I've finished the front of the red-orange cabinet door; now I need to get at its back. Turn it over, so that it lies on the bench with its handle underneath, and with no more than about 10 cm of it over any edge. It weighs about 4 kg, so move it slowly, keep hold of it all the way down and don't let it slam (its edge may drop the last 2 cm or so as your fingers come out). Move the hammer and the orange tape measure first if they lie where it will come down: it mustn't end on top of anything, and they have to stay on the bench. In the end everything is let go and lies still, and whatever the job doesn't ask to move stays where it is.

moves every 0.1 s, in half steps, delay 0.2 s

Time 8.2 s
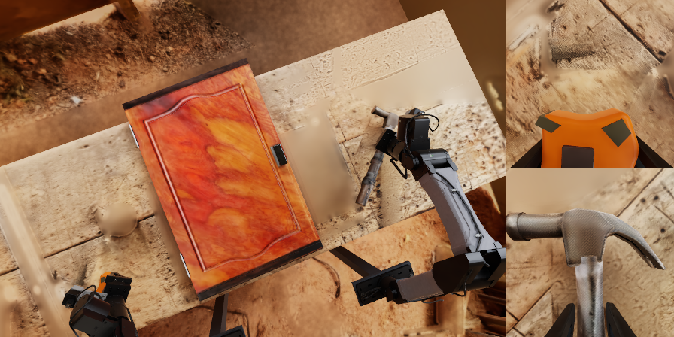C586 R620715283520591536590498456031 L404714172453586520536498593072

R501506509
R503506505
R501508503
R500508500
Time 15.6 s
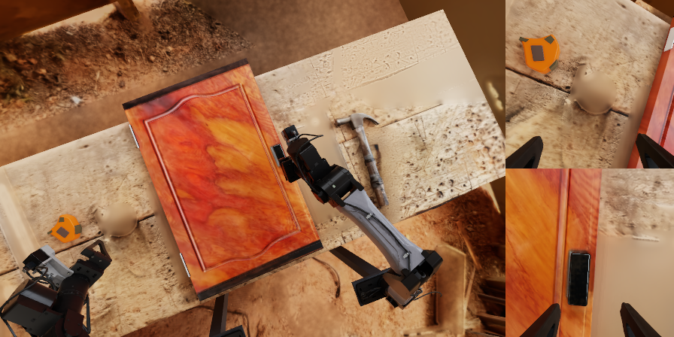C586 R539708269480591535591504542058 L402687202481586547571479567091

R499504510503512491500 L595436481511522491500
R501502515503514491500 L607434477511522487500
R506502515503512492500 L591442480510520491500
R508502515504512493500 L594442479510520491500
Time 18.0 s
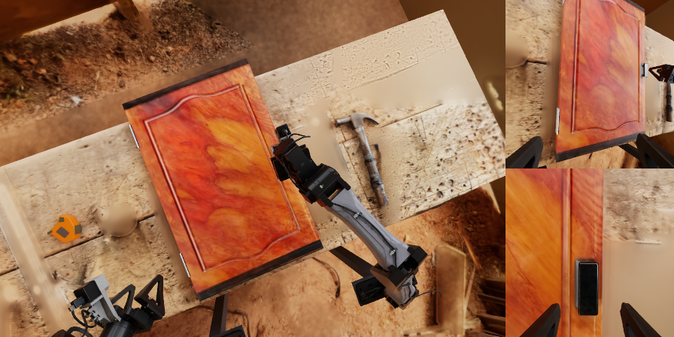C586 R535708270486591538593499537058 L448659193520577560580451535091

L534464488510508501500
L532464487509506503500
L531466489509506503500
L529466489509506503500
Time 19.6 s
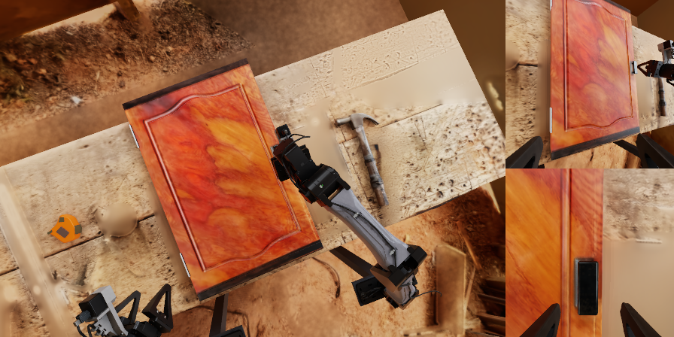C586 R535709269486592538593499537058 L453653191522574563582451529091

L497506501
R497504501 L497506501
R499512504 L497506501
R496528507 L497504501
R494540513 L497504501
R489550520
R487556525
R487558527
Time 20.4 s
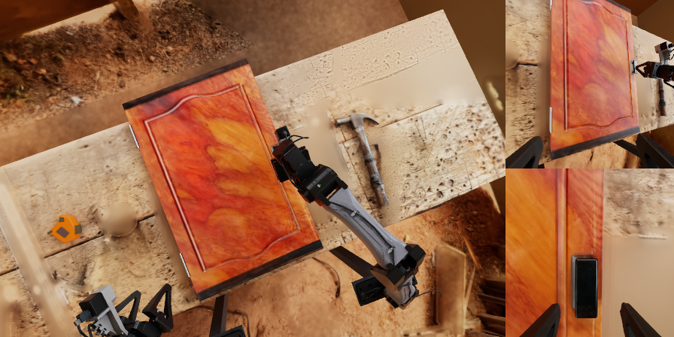C586 R536713269487592536593498537058 L453653191522574563582451529091

R489564526
R493564521
R496560518
R497546516
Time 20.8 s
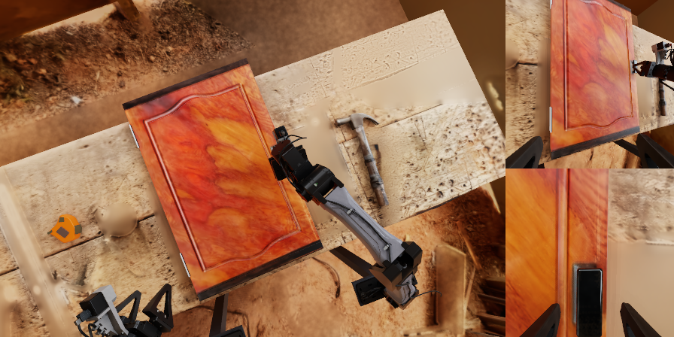C586 R534716270485591538593499537058 L453653191522574563582451529091

R497538514
R498534512
R499536510
R501536511496500499460
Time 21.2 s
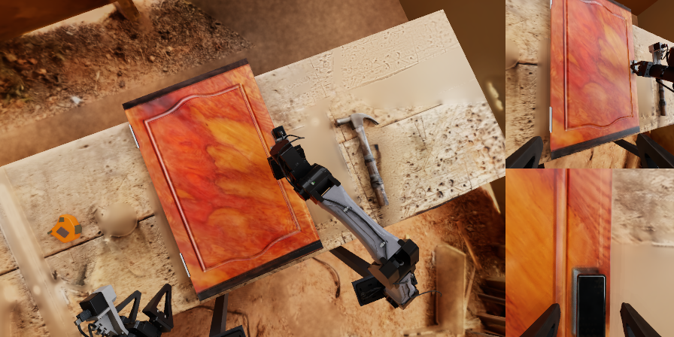C586 R533718271485591539593499538058 L453653191522574563582451529091

R501536511496502499460
R499530508498500499460
R497526508497500501473
R497526508497500501473
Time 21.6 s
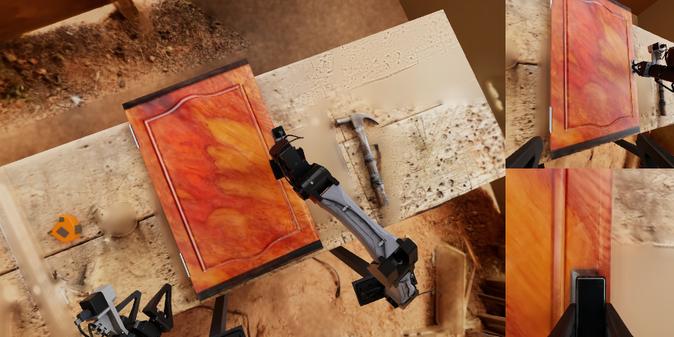C586 R533719271486591539593499538027 L453653191522575563582451529091

R497524508497500501473
R497520508
R497516508498500499490
R495506509499500496490
R494496511
R492484512503500492490
R491472514505500491490
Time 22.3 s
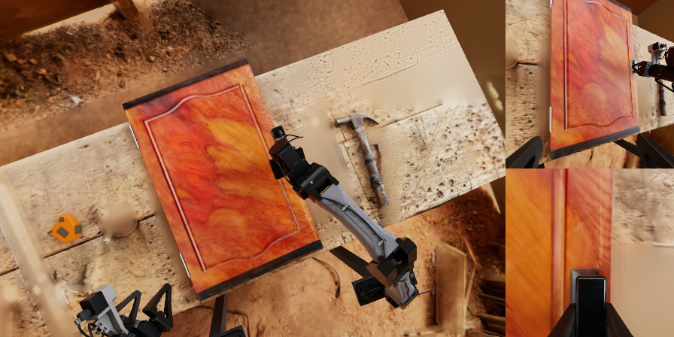C586 R533720271486591538593499538027 L453654191522575563582451529091

R490460516509500492490
R492450518513500492490
R491438520518500491490
R489426521520500492490
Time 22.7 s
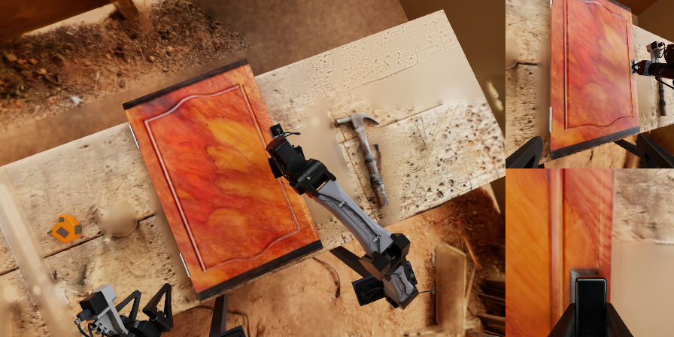C586 R533720271490594533593497538027 L453654192522575563582451529091

R488414523522500491490
R485402525527500490490
R485392527530500491490
R484380528534500493490
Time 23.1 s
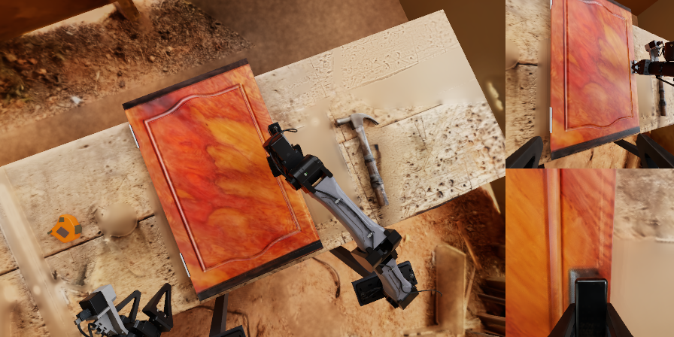C586 R534720271495596528592494538027 L453653192522574563582451529091

R485378527540498499490
R485378527542498501490
R484378528542498501490
R484378528541498503490
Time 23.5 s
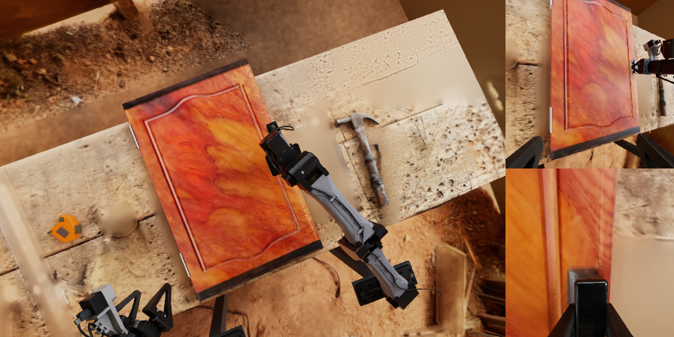C586 R534720271498597526592491538027 L453653192522574563582451529091

R484378528541498503490
R484378528541498503490
R484378528541498503490
R484380528541498503490
R484382528539498505490
R487386527536498506490
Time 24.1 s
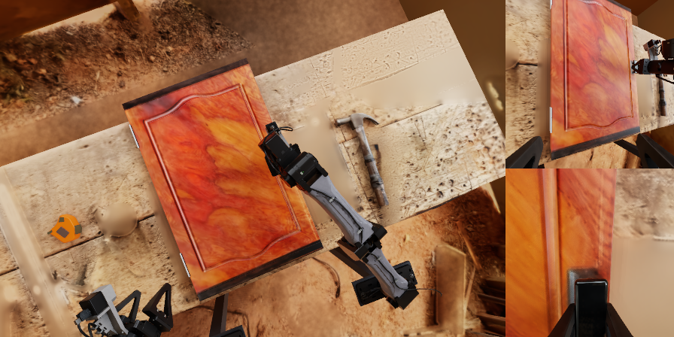C586 R534720271500596528592489538027 L453653192522574563582451529091

R487396527531498508490
R489408528528498511490
R489418528523498512490
R489422526521498511490
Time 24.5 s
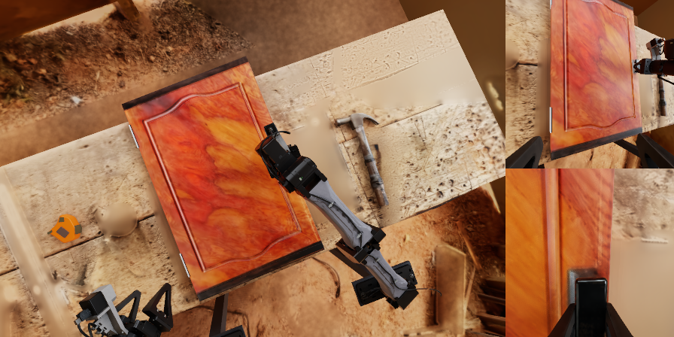C586 R533716271503594533591484538027 L453653192522574563582451529091

R489424526521498511490
R492428525519498513490
R492430525517498512490
R492430523517498512490
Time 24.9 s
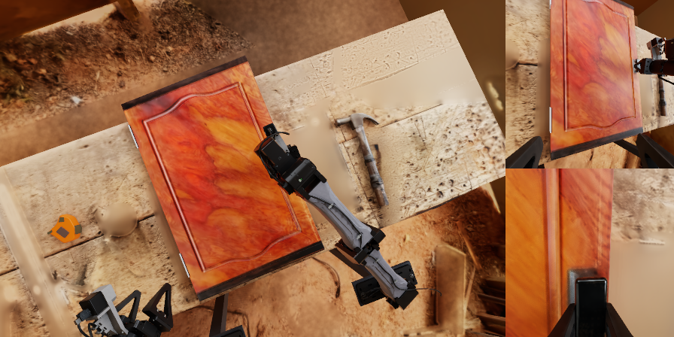C586 R533715271503594535591483538027 L453653192522574563582451529091

R496432520515500513490
R498432518513500513490
R499434515513502513490
R500434513511502512490
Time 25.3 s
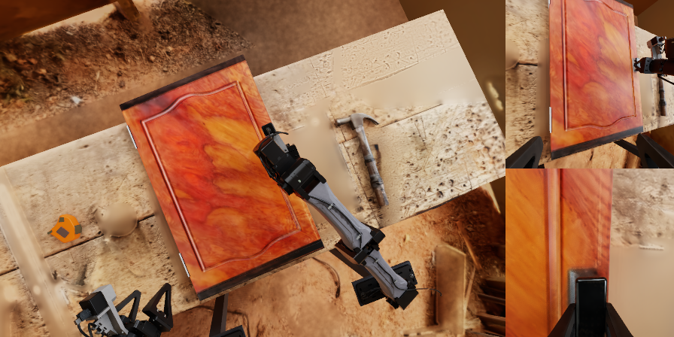C586 R532715272502593537591482539027 L453653192522574563582451529091

R502436511511502512490
R502436511511502512490
R501436511511502512490
R501436509511502512490
R499436508511502512490
R497436508511502512490
R496436505511500512490
R496436505511500512490
R496436505511500512490
R500500500500500500490
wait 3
R506498502
R509496503
R518494504
R523490506501500503490
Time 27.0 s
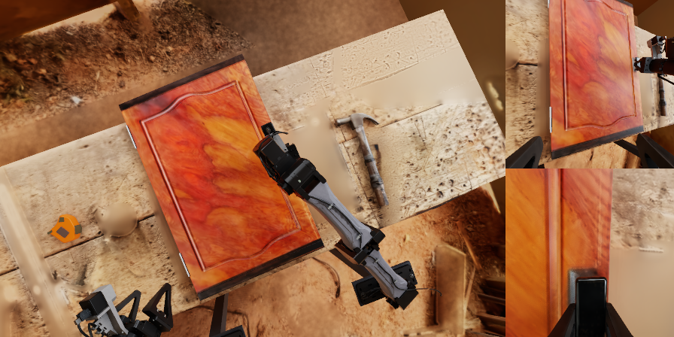C586 R531715273502593538590482539027 L453653192522574563582451529091

R532474505
R537442504507502504490
R500500500500500500490
R500500500
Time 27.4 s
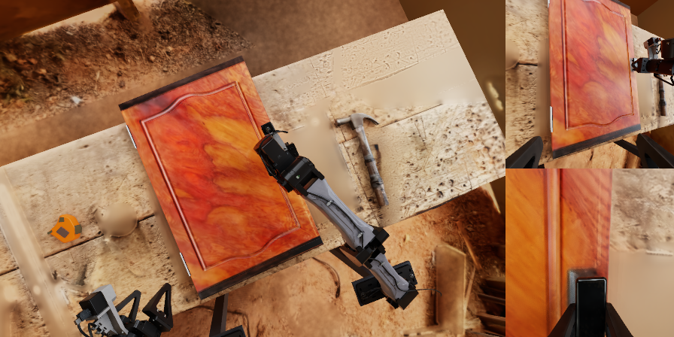C586 R532719274501593537590483540027 L453653192522574563582451529091

hold
R496516494
R485534487492504499490
R479544482490504499490
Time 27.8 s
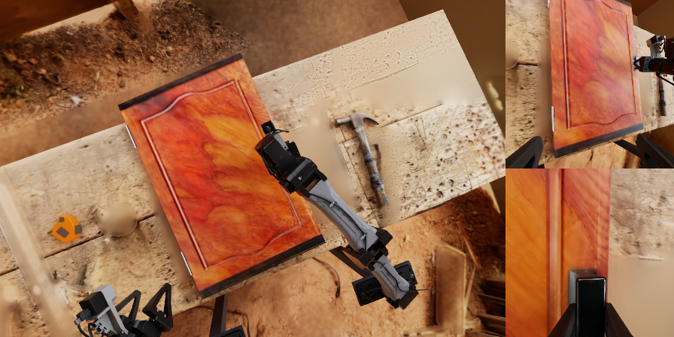C586 R532716275500591541590482541027 L453653192522574563582451529091

R475564479486506497490
R472590476481508500490
R465608471477510501490
R458614469477510501490
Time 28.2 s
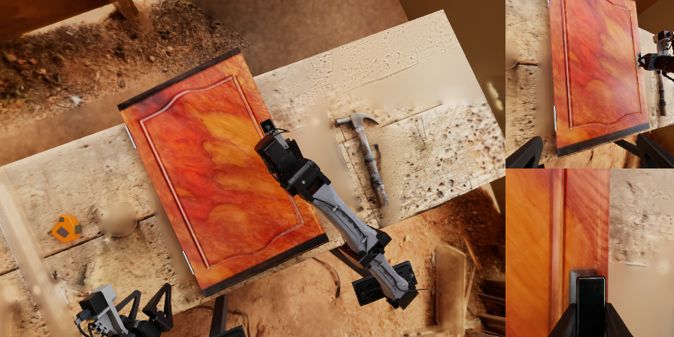C586 R531709277499589546588479542027 L453653192522574563582451529091

R458614469477510501490
R460614470477510501490
R460614470477510501490
R462614468480508504490
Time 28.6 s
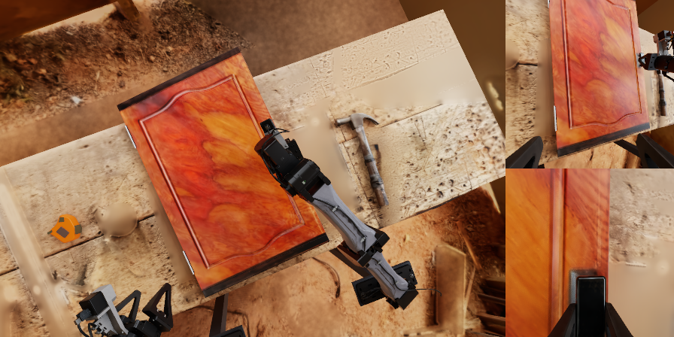C586 R531709277499589546588479542027 L453653192522574563582451529091

R465612467480508504490
R465608465480510504490
R468600464480510504490
R468590462480508504490
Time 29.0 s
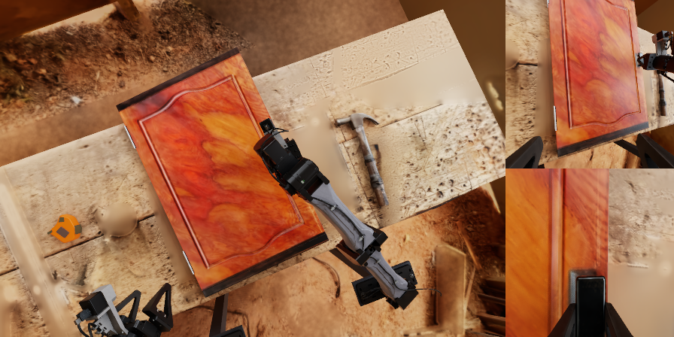C586 R530710277500589546589479541027 L453653192522574563582451529091

R469584460479508506490
R472582459479510506490
R473578455479510506490
R476576452478510508490
R479574449477512507490
R481572445476512509490
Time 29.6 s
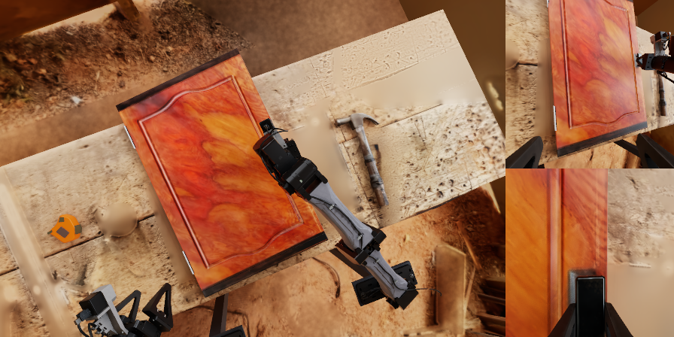C586 R530712277500589546589479541027 L453653192522574563582451529091

R484550442478512509490
R500500500500500500490
hold
hold
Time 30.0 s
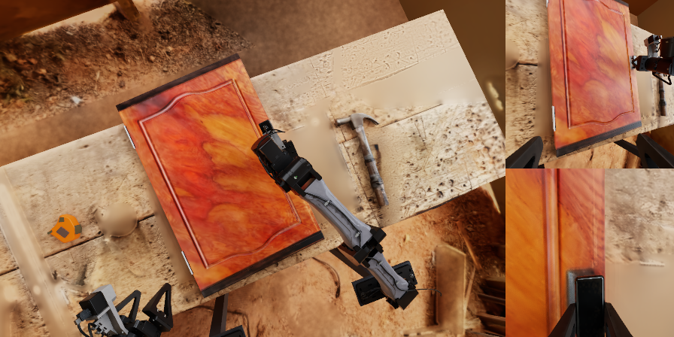C586 R531718277502590544590479539026 L453653192522574563582451529091

R492504504
R494506504
R494510504
R497524501495502503490
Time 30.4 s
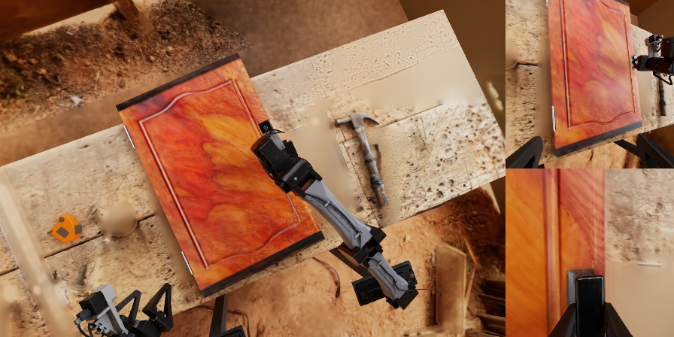C586 R530716277503589545589478539026 L453653192522574563582451529091

R501534498491504501490
R501540498491504503490
R501540498491506501490
R501540498491504501490
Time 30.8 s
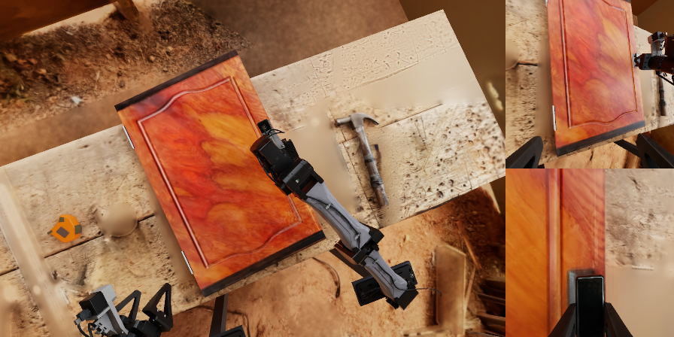C586 R530714278502588547589477540026 L453653192522574563582451529091

R501538498491504501490
R501532498491504501490
R499522496496504501490
R499512496
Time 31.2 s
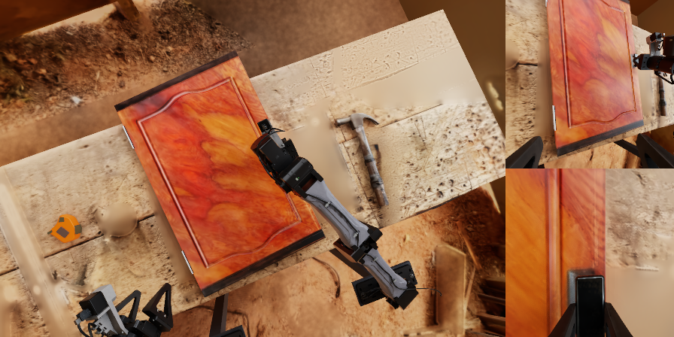C586 R530716278501589545589479540026 L453653192522574563582451529091

R499504496
R499502496
R499502496
R499502496
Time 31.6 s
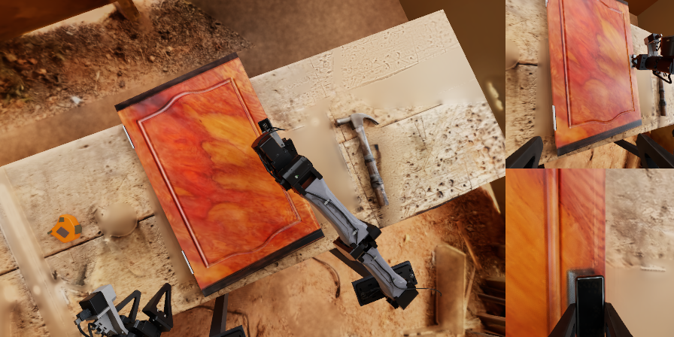C586 R530718278501590544589480540026 L453653192522574563582451529091

R502502494
R502504494502502501490
R499502496501504498490
R501502496
R501502496
R501502496
R501502496
R501502496
R501502496
R501502496
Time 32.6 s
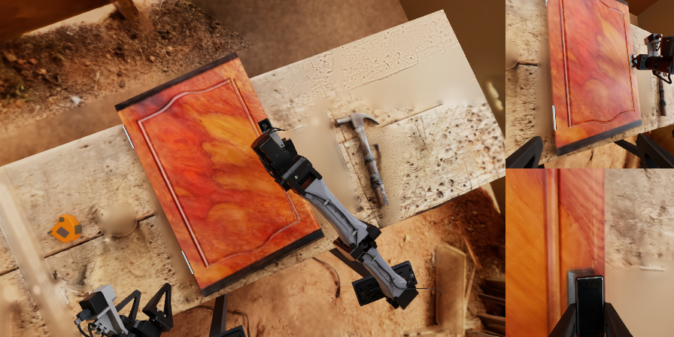C586 R530718278501590544589479540026 L453653192522574563582451529091

R501502496
R501504496
R501504496
R501502498
R501504496
R501504496
R511508485494502494490
R523514474487502487490
R526516473487502489490
R527516471487500489490
R525516475491500490490
R525514477492500493490
R524512479493500496490
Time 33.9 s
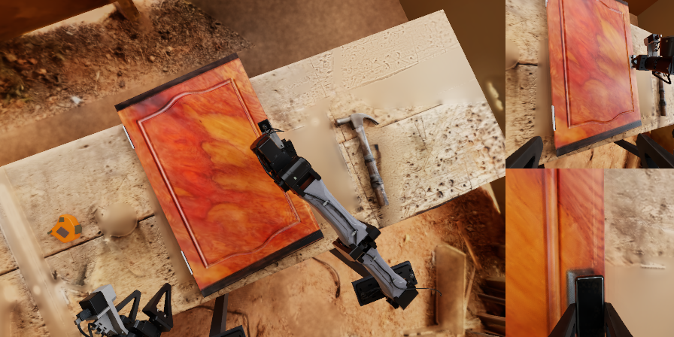C586 R530718277502590544590479539026 L453654192522574563582451529091

R522512478490500499490
R520512479491498503490
R519510481492498506490
R516510482492498510490
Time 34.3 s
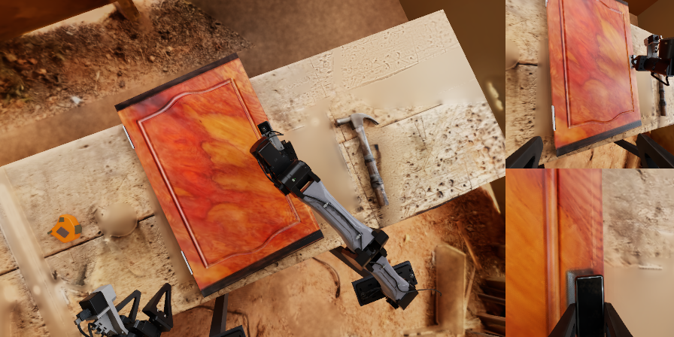C586 R530718278503587549589476538026 L453654192522574563582451529091

R514508484491498514490
R512508483490498518490
R511508485491498520490
R511508485492498525490
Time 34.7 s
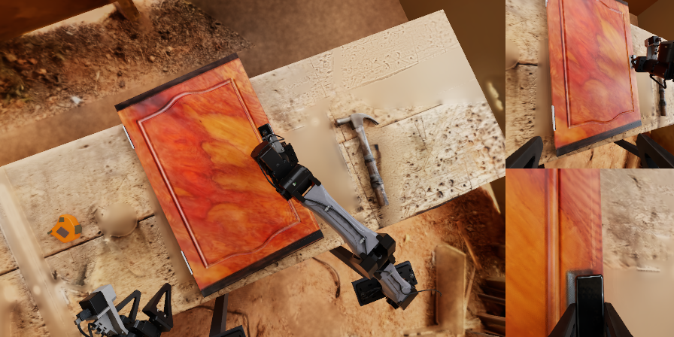C586 R530718278501584554589475538026 L453654192522574563582451529091

R509506486493498527490
R508506488494498530490
R506504489494498532490
R506502489490498528490
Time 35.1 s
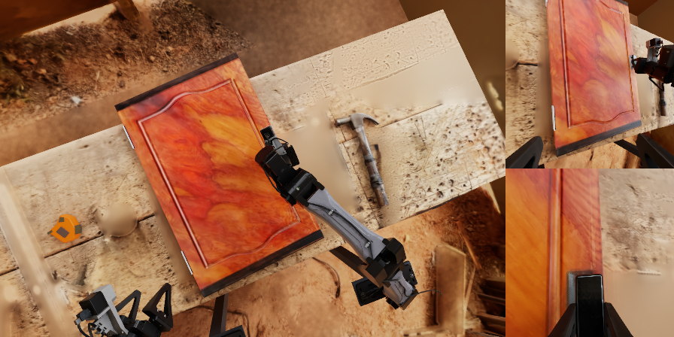C586 R530718278496581559590478537027 L453654192522574563582451529091

R504500489485498525490
R506496487484500522490
R508490484482500521490
R513482481482502521490
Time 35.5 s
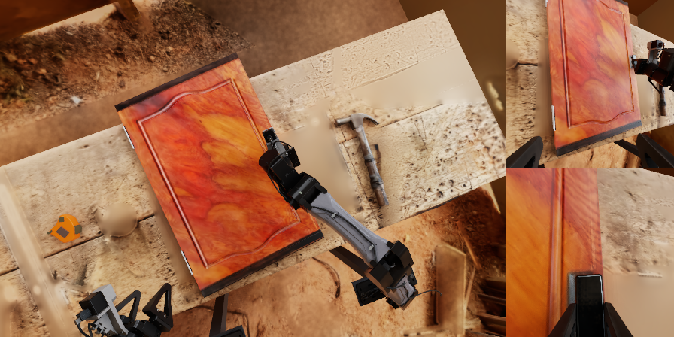C586 R530718278492578562591480537027 L453654192522574563582451529091

R517474476482504521490
R520466471480504521490
R526460467481506519490
R529452463482508517490
R534446461482508517490
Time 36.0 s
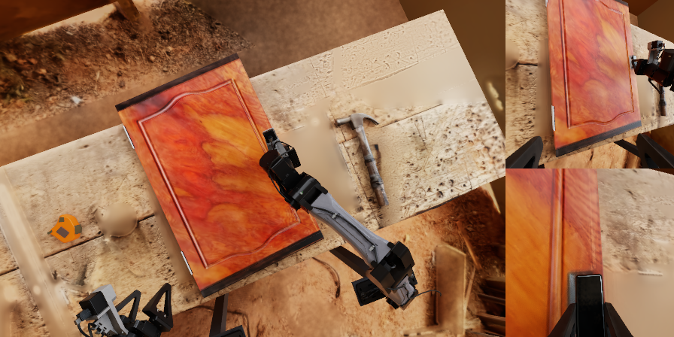C586 R530717277492578562591481537027 L453654192522574563582451529091

R537438460483508513490
R541432459485508512490
R545426460488508511490
R548418463490508509490
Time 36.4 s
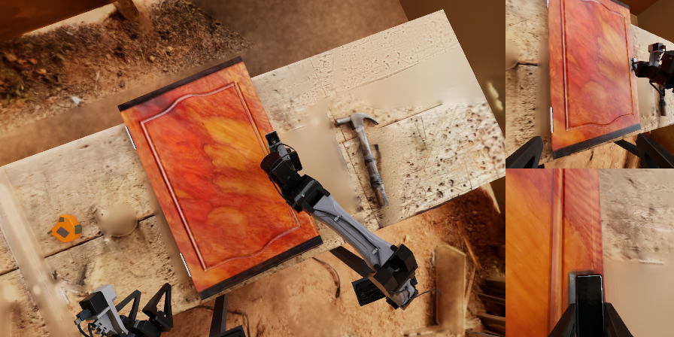C586 R531718273492581558592484535027 L453654192522574563582451529091

R554412465494508506490
R556404470496506505490
R558398473499506504490
R561394476499506502490
